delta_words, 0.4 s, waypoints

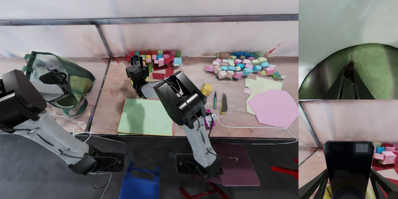R -82 452 484, -9 21 97, 100 0 10, 92. L -571 531 391, -52 59 61, 81 13 57, 20. Camera 556, -1 88 47, 100 1 0

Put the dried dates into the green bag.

R right 0 tipaway 0 open 1 L left 5 down 1 ccw 1 tipleft 1 close 3
